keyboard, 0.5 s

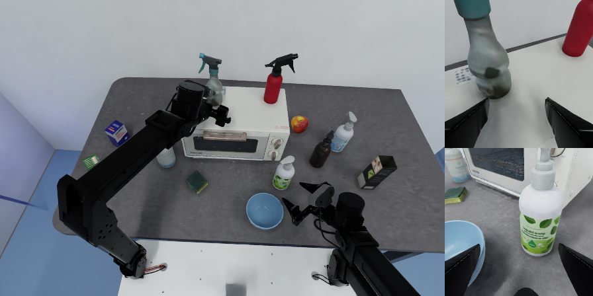R 240 766 347, -59 38 71, 78 5 62, 88. L -21 583 557, 41 50 76, 88 0 -48, 62. Camera 845, 0 83 56, 100 -1 0

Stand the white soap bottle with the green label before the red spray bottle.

R> d14 r1 w7 q1 j1 L> a7 r1 s2 k1 q1
